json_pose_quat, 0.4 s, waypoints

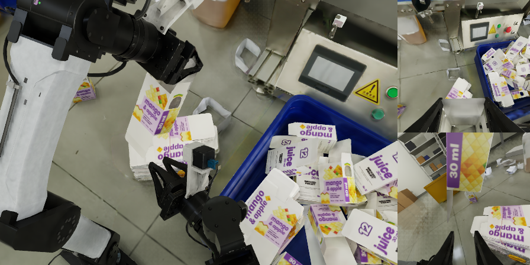R 199 194 221, 21 97 -9, 84 -23 -49, 32. L 334 238 377, 63 -20 -75, -19 -98 10, 63. Camera 59 -5 802, 37 28 -89, 61 -79 0
{"right": {"position": [0.199, 0.194, 0.221], "rotation": [0.543, -0.676, -0.300, -0.398], "gripper": 0.032}, "left": {"position": [0.334, 0.238, 0.377], "rotation": [0.083, 0.932, -0.071, 0.347], "gripper": 0.063}}

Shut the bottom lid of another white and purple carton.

{"right": {"position": [0.195, 0.194, 0.241], "rotation": [0.573, -0.649, -0.298, -0.402], "gripper": 0.031}, "left": {"position": [0.340, 0.246, 0.387], "rotation": [0.052, 0.924, -0.082, 0.369], "gripper": 0.061}}
